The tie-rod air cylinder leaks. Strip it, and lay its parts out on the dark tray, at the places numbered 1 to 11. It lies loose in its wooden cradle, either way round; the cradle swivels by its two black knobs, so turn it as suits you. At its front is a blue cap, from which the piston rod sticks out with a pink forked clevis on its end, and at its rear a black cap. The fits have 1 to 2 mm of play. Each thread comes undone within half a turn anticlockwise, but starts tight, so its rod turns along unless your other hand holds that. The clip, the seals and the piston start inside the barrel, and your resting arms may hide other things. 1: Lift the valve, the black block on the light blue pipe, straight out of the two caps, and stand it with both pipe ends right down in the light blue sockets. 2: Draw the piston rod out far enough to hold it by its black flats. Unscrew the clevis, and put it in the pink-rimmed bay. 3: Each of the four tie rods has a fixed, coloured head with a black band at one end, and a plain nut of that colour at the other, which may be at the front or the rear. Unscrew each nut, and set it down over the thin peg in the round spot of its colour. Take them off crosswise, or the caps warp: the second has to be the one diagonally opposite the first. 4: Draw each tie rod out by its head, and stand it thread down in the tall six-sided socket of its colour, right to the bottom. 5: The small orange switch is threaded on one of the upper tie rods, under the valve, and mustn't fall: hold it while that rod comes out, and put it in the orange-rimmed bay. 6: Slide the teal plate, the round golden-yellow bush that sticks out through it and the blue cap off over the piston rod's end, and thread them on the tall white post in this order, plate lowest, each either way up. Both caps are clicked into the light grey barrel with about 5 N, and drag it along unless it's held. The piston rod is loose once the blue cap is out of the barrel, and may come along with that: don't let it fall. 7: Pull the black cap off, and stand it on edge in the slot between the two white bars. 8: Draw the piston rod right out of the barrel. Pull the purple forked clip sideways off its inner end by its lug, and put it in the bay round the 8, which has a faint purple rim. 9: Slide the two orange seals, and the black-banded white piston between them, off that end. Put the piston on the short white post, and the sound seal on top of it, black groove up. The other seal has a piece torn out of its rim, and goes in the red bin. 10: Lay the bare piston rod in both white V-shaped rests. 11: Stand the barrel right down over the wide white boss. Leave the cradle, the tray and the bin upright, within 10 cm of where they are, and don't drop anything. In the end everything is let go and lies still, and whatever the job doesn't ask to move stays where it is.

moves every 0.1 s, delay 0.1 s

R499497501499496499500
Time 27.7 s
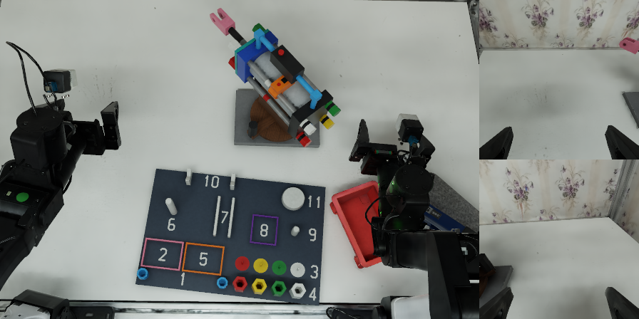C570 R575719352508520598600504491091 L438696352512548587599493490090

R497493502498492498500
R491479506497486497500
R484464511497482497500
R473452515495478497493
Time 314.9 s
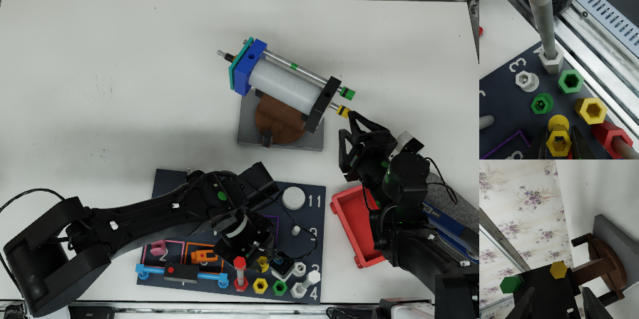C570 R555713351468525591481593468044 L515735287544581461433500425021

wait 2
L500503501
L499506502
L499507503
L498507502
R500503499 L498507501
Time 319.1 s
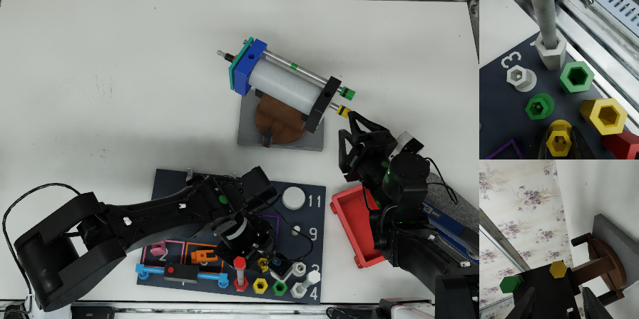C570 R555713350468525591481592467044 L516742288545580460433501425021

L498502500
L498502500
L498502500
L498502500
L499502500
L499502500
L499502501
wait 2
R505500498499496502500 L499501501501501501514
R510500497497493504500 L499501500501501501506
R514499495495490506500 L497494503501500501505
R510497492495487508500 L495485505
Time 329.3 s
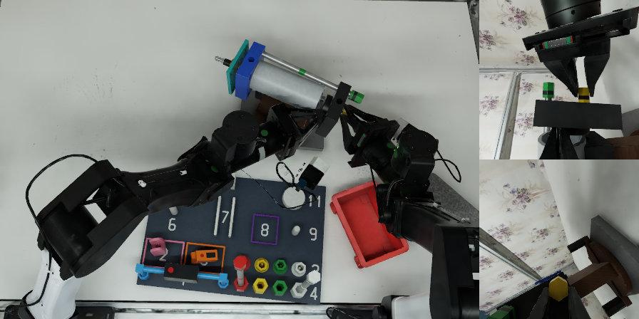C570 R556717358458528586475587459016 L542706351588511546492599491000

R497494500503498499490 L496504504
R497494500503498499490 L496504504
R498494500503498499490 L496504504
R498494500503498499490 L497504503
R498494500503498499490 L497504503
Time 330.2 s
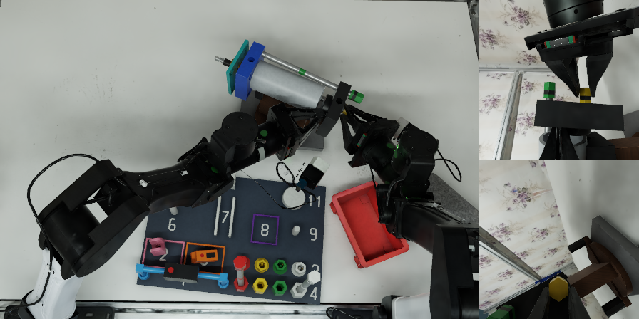C570 R556716358458528586476588459016 L542705351588509546494599491000

R498496500 L497505503
R498496501 L497505502
R498497501 L498505502
R498497501 L498505502
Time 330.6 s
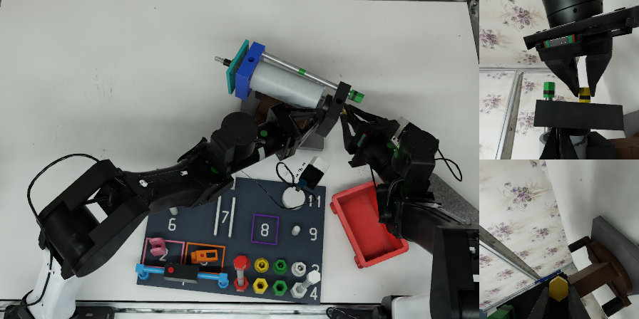C570 R556716358458528586477588460016 L542705351588509546494599492000

R498497501 L498505502
R498497501 L498505502
R498497501 L498505502
R498497500 L498504502
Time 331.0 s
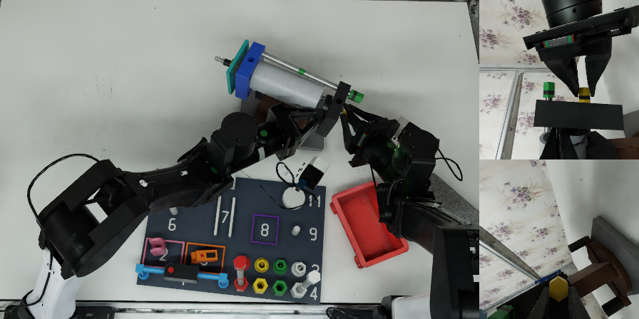C570 R556716358458528586477588459016 L542705351588509546494599492000

R498497500 L498505502
R498497500 L498504502
R498497500 L498504502
R498498500501499501535 L493504500
R498498500501499501535 L488503497
R506496494501501501527 L483502494499500501540
R522496494501508499500 L483494493501500500540
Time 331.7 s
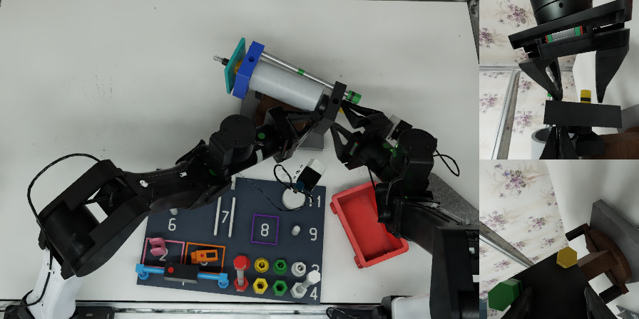C570 R551715356449527582479588458050 L540709350587512547492599489007

R527497491500510499500 L487479492503501497540
R526507493497511498500 L498463489506504494540
R527516494494512498500 L506456481507508492540
R527521494492513498500 L508451482509509490526
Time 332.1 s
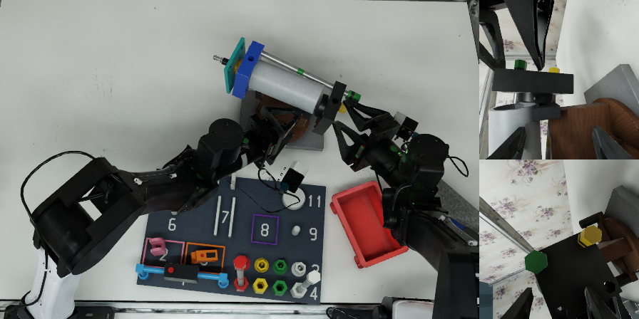C570 R551708353445520581479591464050 L532717352582521553486598483073

R528521494492514498500 L506458481507508491509
R527519495492514498500 L506462481507509492500
R527519496492514498500 L506462480507509492500
R527520496492514498500 L507460480507509492500
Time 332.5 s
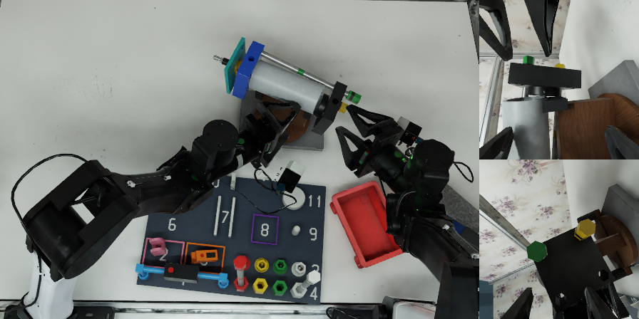C570 R553707350445520581480591464050 L529716352582520554487598484090

R527521496492514498500 L508460480507510492500
R525522499492513498500 L510460481507510491500
R524522501492513498500 L512462482507510492500
R523522503492513498500 L513463482507510492500
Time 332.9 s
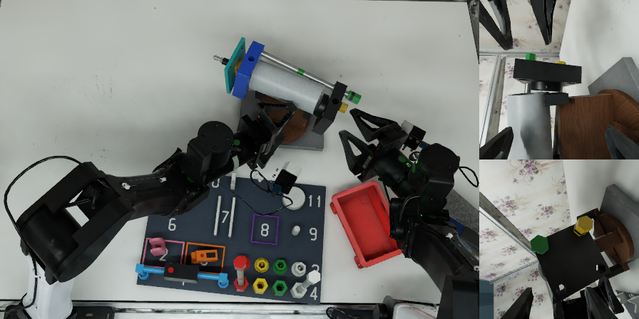C570 R554707348445520581480591464050 L528715351582520554487598484090

R523522503492514498500 L514463482507510492500
R523521504492514498500 L514463482507510492500
R523520504492514498500 L514463482507510492500
R522518505493514498500 L514466483506510493500
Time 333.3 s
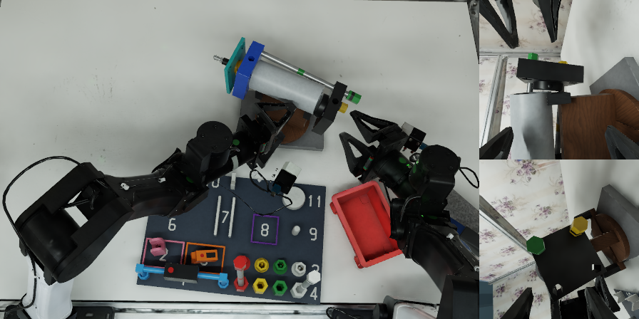C570 R554708347446522581480590462050 L528713351582518554488598486090

R518513505495512498500 L511477486504508495500
R514508505497510498500 L509492489502506498500
R511504505499508499500 L506501494500504500500
R508502504500505499500 L503504498
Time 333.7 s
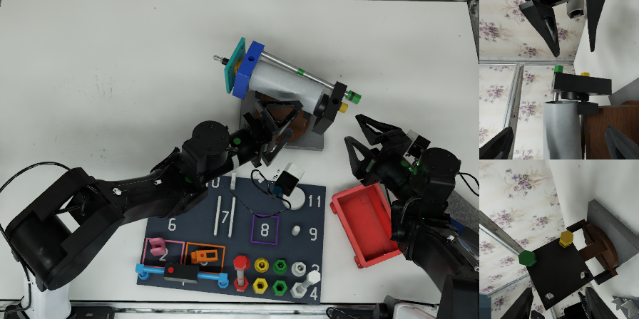C570 R558712348452526584478589459050 L530704347587510549494599491090

R505500503500503500500 L500504501
R502499502 L500504502
R499498502 L500504503
R499498501 L499504503
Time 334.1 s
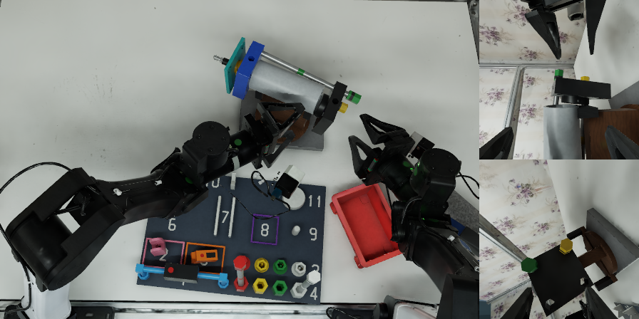C570 R560713348456527585477588460050 L531704347587510547494599491090

R498498501 L499504503
R499498501 L500504502
R498498501 L500504501
L500504501
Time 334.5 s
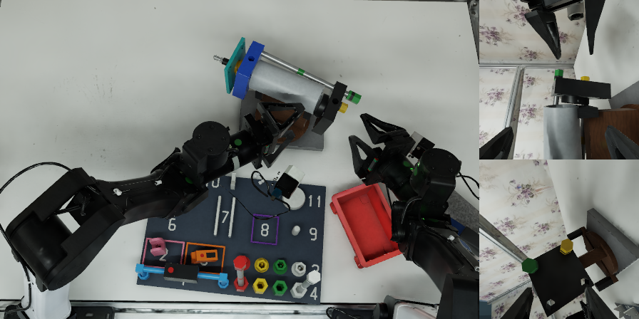C570 R560713348456527585477588460050 L531704347587510547494599491090

L500503502
L500503502
L500503502
L500503501
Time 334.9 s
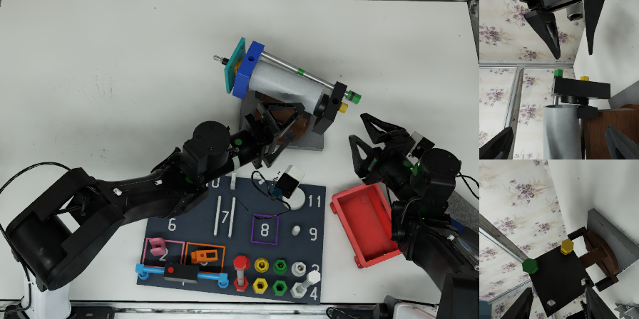C570 R560712348456527586477589460050 L531705347587510547493599491090

L500503501
hold
hold
hold
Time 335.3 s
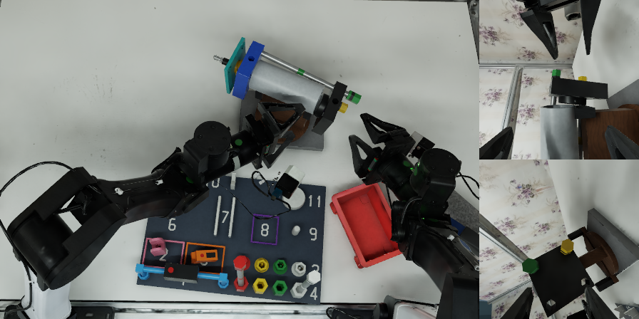C570 R560712348456527586477589460050 L531705347587511547493599491090

hold
R501500502496499502500
R502501503491498505500
R503505507485497508500
R504511507479496510500
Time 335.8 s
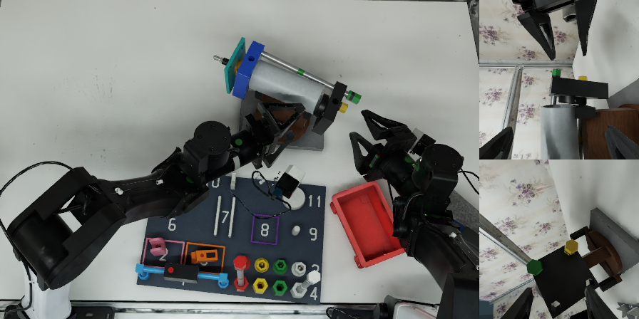C570 R560711350455527585475588459050 L531705347587511548493599491090

R503518507475496511500
R501520505473495512500
R499519503472495512500
R498518501471495512500
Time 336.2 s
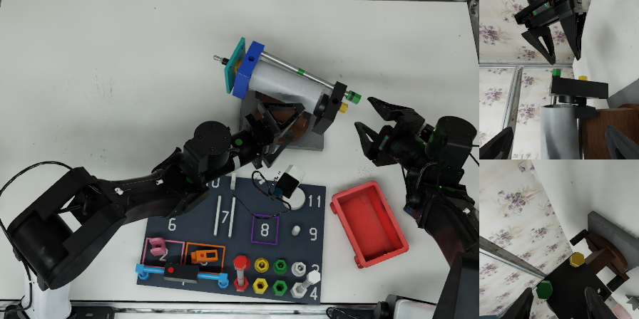C570 R563712356450537578468577444050 L531705347587511548493599491090

R496515499471495512500
R494514497470496513500
R493514493469496513500
R492513491468496513500
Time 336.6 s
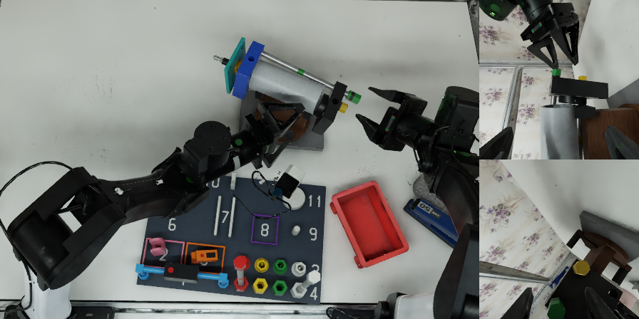C570 R564712361443547568464560428050 L531705347587511548493599491090

R492512488468496513500
R491512486467496513500
R489513483466496513500
R487513482466496513500
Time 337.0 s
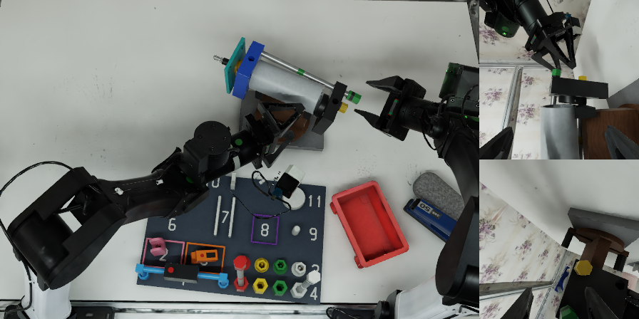C570 R564713364437555554461538416050 L531705347587511548493599491090

R487512481469496512500
R487512480471497511500
R489509479478498509500
R490506480484498507500
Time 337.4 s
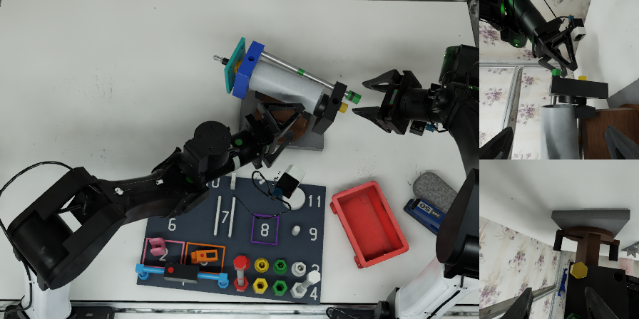C570 R563716365431560540461515409050 L531705347587511548493599491090

R491504482488498505500
R492502485491498504500
R493502488492499504500
R493503488493499504500
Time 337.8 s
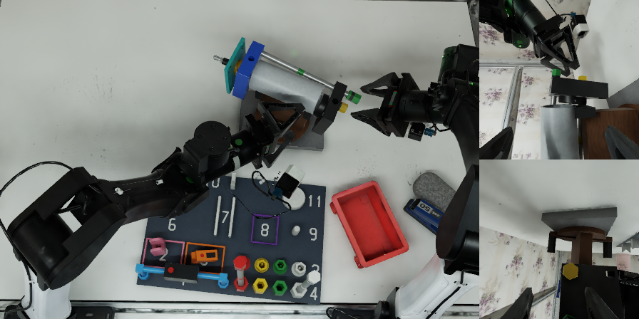C570 R562716363429561536461509409050 L531705347587511548493599491090

R493502490494499504500
R495502492495499503500
R496503494497499502500
R498502497
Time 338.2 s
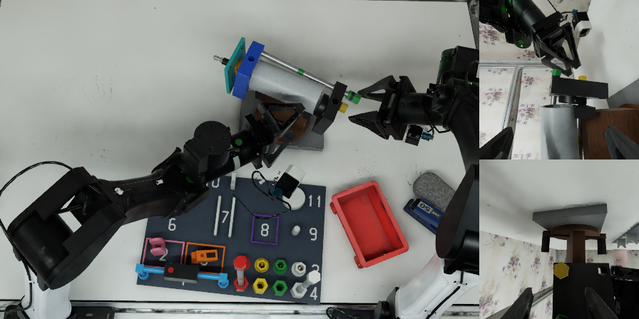C570 R561717361427560533461503408050 L531705347587511548493599491090

hold
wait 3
R499504500
R498506501
R496508502
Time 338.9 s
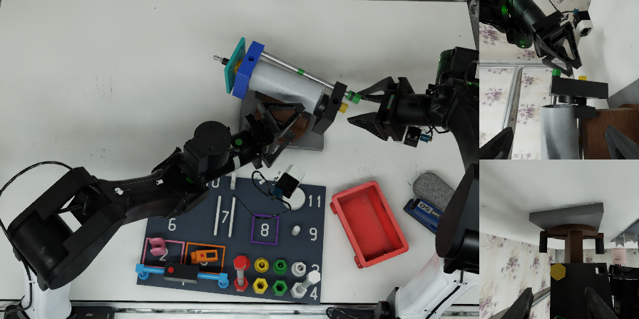C570 R560717360426560532462502408050 L531705347587511548493599491090

R495509503499500500500
R495509504
R495509505
R495509505
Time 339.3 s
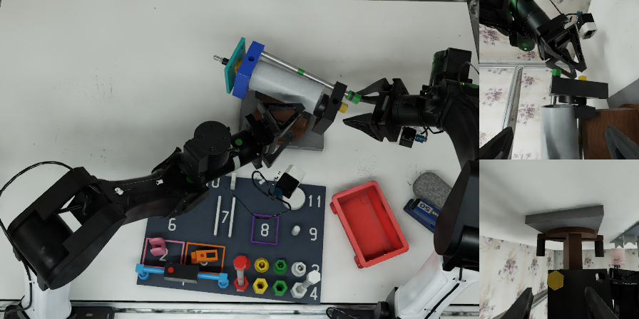C570 R558719361426560530463501407050 L531705347587511548493599491090

R495508505
R497507504
R497506505500502499500
R497507505
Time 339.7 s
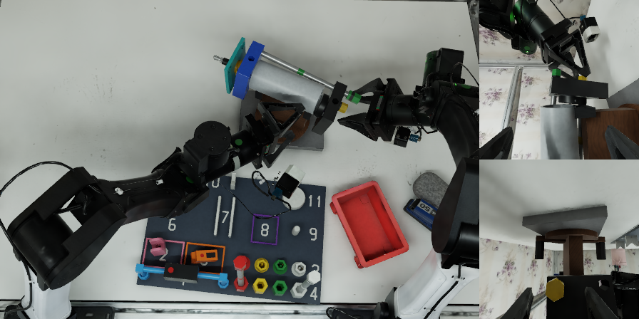C570 R556721361425559530463500407050 L531705347587511548493599491090

R496507505499502499500
R495507506
R498506506
R500505505
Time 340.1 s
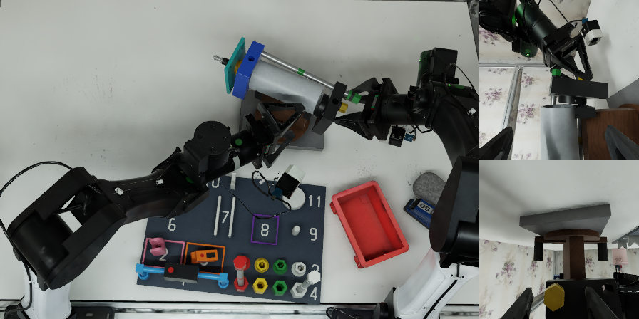C570 R554722362425559530463499407050 L531705347587511548493599491090

R503504504
R503503504
R503504503
R503504503
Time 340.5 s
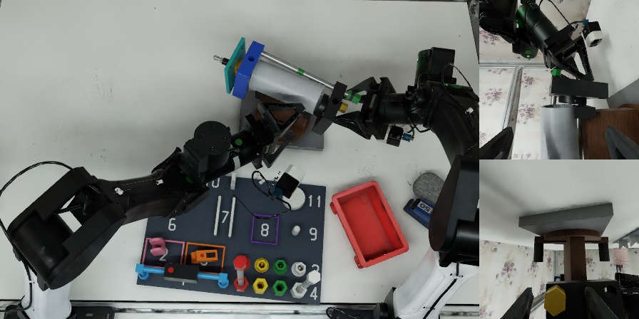C570 R553722363425559530462499407050 L531705347587511548493599491090

R503504502
R503503501500501499460
R502503500499501499460
R501502500499500500468
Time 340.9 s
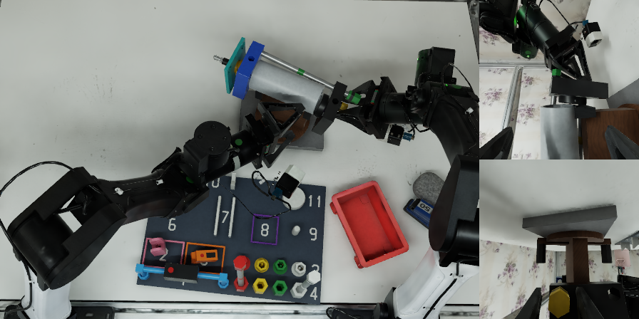C570 R554722363426560531461500408025 L531705347587511548493599491090

R501501500499500500484
R501501500499500500484
R501501500499500500484
hold
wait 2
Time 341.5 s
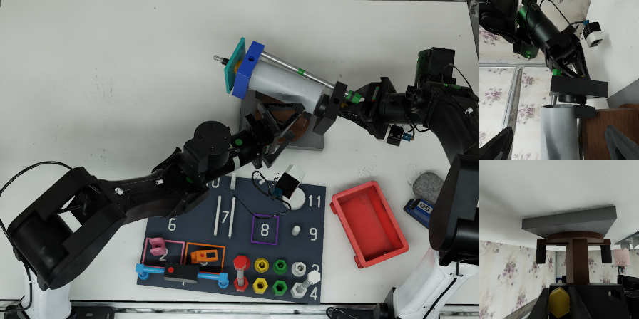C570 R554723363426559531461499408017 L531705347587511548493599491090

hold
hold
hold
R502499500500501498490
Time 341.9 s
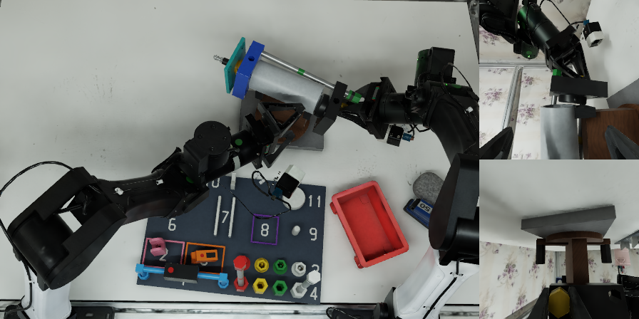C570 R554723363426560530461499408017 L531705347587511548493599491090

R502497499
R502496498500501497490
R502494498500501496490
R502493498500501496490
R503492498500502495490
R503491497500502494490
R503489497500502494490
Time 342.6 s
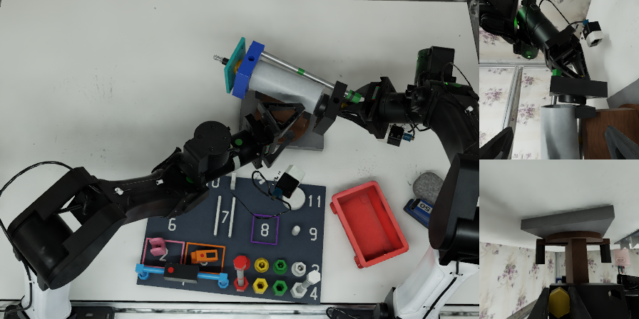C570 R554723363426560530461498408017 L531705347587511548493599491090

R504488497500502493490
R504487497500502494490
R504486496500502494490
R504486496500503494490
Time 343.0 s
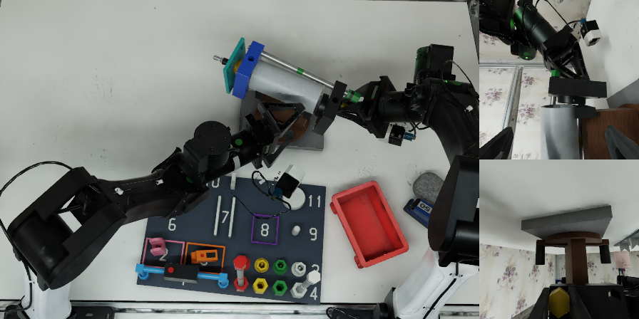C570 R554722363428563529461498408017 L531705347587511548493599491090

R504485495500503494490
R504485495500503494490
R504485495500503494490
R504485496499502494490
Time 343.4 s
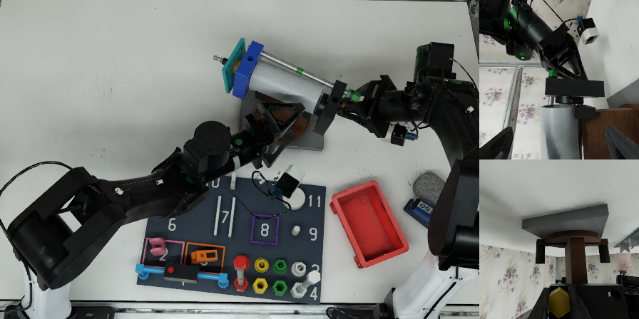C570 R554721362430565529460498408017 L531705347587511548493599491090

R504485496499502494490
R504485495500502495490
R504487496501502496490
R504488496501502496490
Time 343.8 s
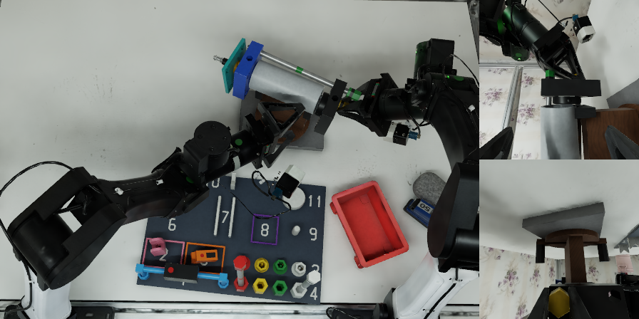C570 R554719362432568528459498409017 L531705347587511548493599491090

R504489496501502497490
R503489497501502497490
R503489497501502497490
R503489497501502497490
R503490497501502497490
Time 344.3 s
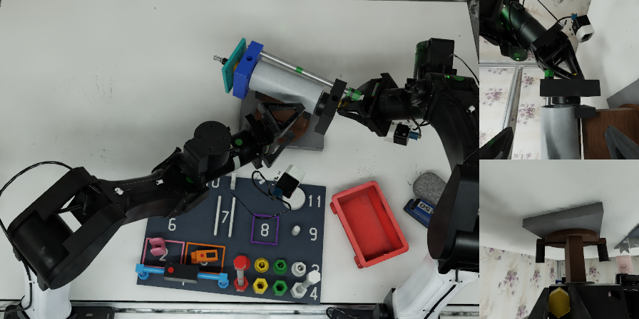C570 R554719362433569528459498409017 L531705347587511548493599491090

R501493498
R500495499
R499497500
R499498501
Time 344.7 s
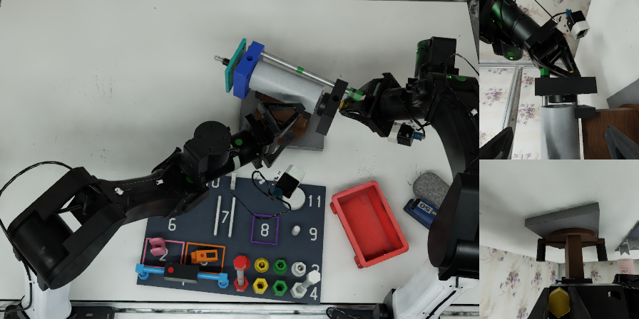C570 R555717361436572529457499410017 L531705347587511548493599491090

R499498501
R499498501
R499498500
R499498500
R499498500
R499498500
R498499500
R498498500
R498499500
R498499500
hold
R499499500
R499499501
R499498501
R499498501
R499498501 L499499501496499497500
R499498501 L498499503492499494500
R499498501 L496499504486499490500
R499498501 L495499505482499487500
